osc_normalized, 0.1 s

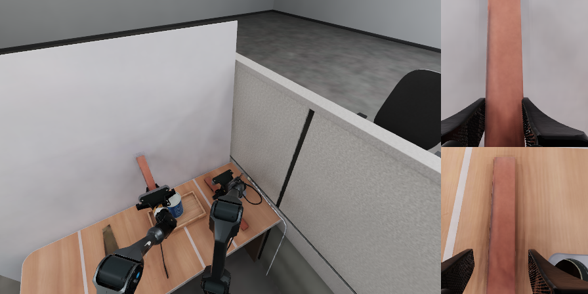R 358 -384 59, 52 4 -86, 7 -100 0, 56. L 443 -69 209, 99 -1 -14, -1 -100 1, 35. Camera -177 -71 973, 63 -36 -69, -49 -87 0

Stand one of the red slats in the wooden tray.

[0.000, 0.000, 0.000, 0.000, 0.000, 0.000, -0.11, -0.006, 0.005, -0.014, -0.006, 0.032, -0.001, 1.00]
